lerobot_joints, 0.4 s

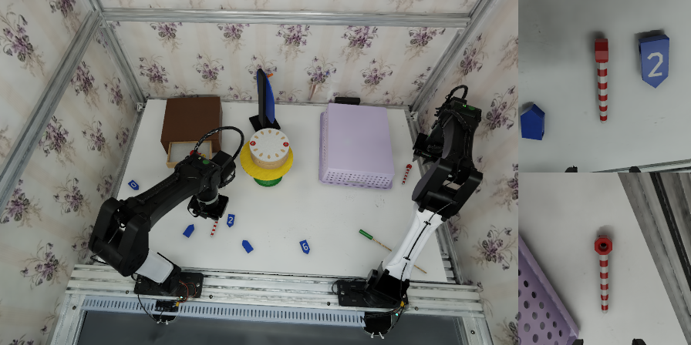R joints -24 136 129 -82 1 2, 425 -492 103, 4 -2 -100, -44 -90 0, 27. L joints -29 87 62 -71 2 -16, 192 189 95, -11 4 -99, -24 -97 -1, 28. Camera -140 16 950, 50 3 -86, 5 -100 -1
{"right_j1.pos": -24.3, "right_j2.pos": 135.7, "right_j3.pos": 129.1, "right_j4.pos": -81.7, "right_j5.pos": 0.9, "right_j6.pos": 2.3, "right_grip.pos": 30, "left_j1.pos": -29.2, "left_j2.pos": 87.1, "left_j3.pos": 61.7, "left_j4.pos": -71.4, "left_j5.pos": 1.6, "left_j6.pos": -16.0, "left_grip.pos": 31}

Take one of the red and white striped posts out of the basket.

{"right_j1.pos": -24.1, "right_j2.pos": 137.6, "right_j3.pos": 129.3, "right_j4.pos": -83.0, "right_j5.pos": 1.2, "right_j6.pos": 2.9, "right_grip.pos": 29, "left_j1.pos": -29.2, "left_j2.pos": 87.1, "left_j3.pos": 61.7, "left_j4.pos": -71.4, "left_j5.pos": 1.6, "left_j6.pos": -16.0, "left_grip.pos": 31}
